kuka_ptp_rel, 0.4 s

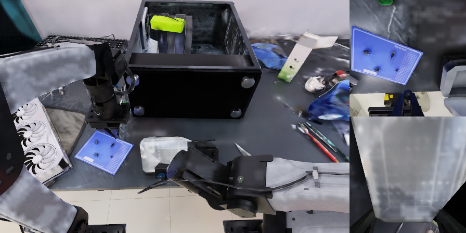R joints 69 60 25 -25 41 -37, 184 -60 83, 75 11 -65, 65 2 76, 80. L joints -14 92 69 -71 1 -11, 255 166 101, -7 0 -100, -4 -100 0, 10. Camera -67 10 564, 63 -3 -77, -3 -100 1

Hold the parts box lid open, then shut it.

R: PTP_REL {A1 8.78, A2 3.00, A3 -5.39, A4 7.30, A5 13.28, A6 4.25}
R: GRIP(69.9)
L: PTP_REL {A1 0.00, A2 0.00, A3 0.07, A4 0.00, A5 0.00, A6 0.00}
L: GRIP(5.5)
